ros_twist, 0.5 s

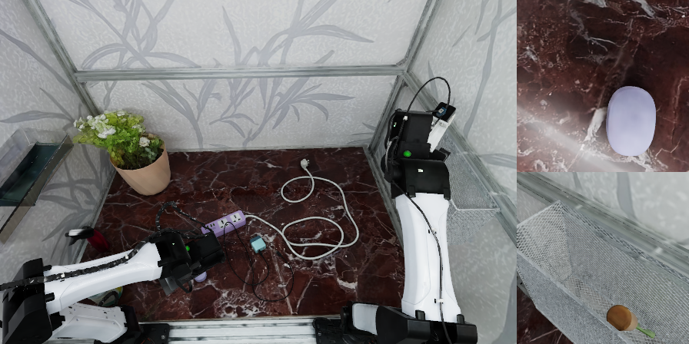R 300 -449 435, 58 -71 -39, -77 -64 3, 55. L 153 156 114, 32 17 -93, 54 -84 3, 91. Camera -151 -55 896, 65 0 -76, -2 -100 -1

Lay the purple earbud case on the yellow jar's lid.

right_twist: {linear: {x: 0.000, y: 0.000, z: 0.000}, angular: {x: 0.00, y: 0.00, z: 0.00}}
right_gripper: {position: 0.055}
left_twist: {linear: {x: -0.009, y: -0.024, z: -0.011}, angular: {x: 0.03, y: 0.10, z: -0.10}}
left_gripper: {position: 0.092}
